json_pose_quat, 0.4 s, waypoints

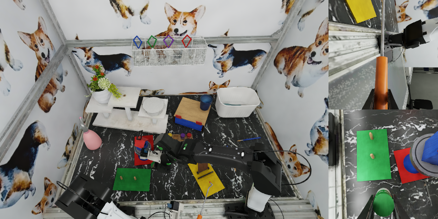R 182 114 125, 7 58 -81, 99 -14 -1, 25. L -64 -43 91, 26 -88 -41, -21 -46 86, 16. Camera -129 67 884, 65 -1 -76, -3 -100 -1
{"right": {"position": [0.182, 0.114, 0.125], "rotation": [0.205, -0.719, -0.624, -0.229], "gripper": 0.025}, "left": {"position": [-0.064, -0.043, 0.091], "rotation": [0.517, 0.839, -0.024, 0.169], "gripper": 0.016}}

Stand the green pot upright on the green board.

{"right": {"position": [0.178, 0.158, 0.088], "rotation": [0.190, -0.746, -0.589, -0.245], "gripper": 0.000}, "left": {"position": [-0.074, -0.058, 0.091], "rotation": [0.523, 0.837, -0.045, 0.157], "gripper": 0.000}}
